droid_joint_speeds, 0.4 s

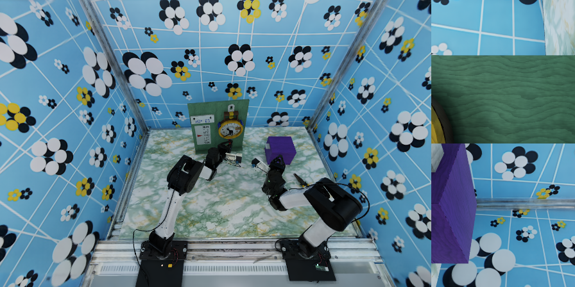R joints 34 95 25 70 62 -89, 363 -239 172, 88 -47 0, 0 -1 100, 29. L joints -29 136 72 63 5 90, 525 -10 101, 82 -57 -2, -2 1 -100, 29. Camera -129 66 893, 64 1 -77, 0 -100 -2

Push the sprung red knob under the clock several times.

[0.00, 0.00, 0.00, 0.00, 0.00, 0.00, 0.69, -0.01, -0.27, -0.51, 0.23, -0.03, -0.16, 0.63]
